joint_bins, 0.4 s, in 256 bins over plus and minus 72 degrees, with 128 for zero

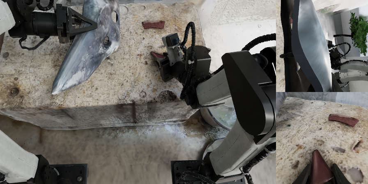R joints 7 109 26 51 -22 -7, 383 -117 14, 74 47 -48, 49 -87 -9, 37. L joints 3 109 79 -44 73 -1, 390 90 176, 13 -95 -28, -22 -31 92, 18. Camera 40 -20 617, 34 -2 -94, -3 -100 1

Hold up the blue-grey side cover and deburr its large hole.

128 133 128 134 128 128 0 128 129 125 132 128 128 0
